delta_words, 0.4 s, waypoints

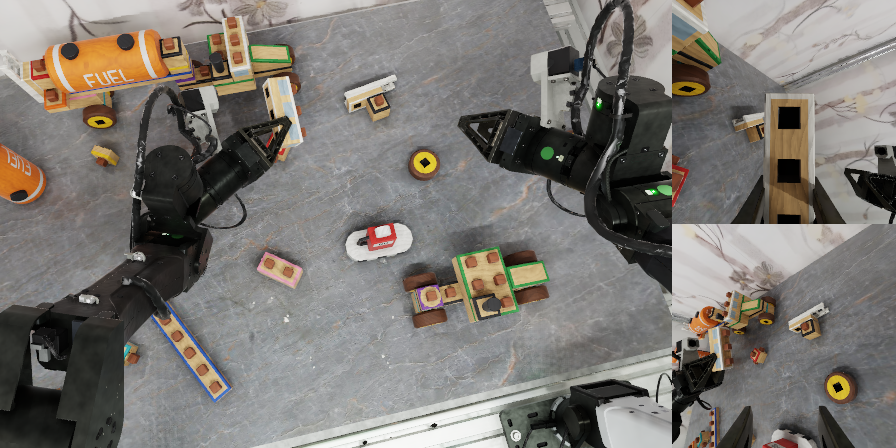R 187 572 291, -63 51 59, 72 67 19, 47. L -81 623 314, 67 13 73, 39 -90 -19, 31. Camera 759, 0 96 27, 100 0 0

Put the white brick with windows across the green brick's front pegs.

R left 57 up 20 away 25 tipnear 2 ccw 11 tipleft 20 open 1 L right 38 up 60 away 7 tipaway 3 cw 8 tipright 20 close 31
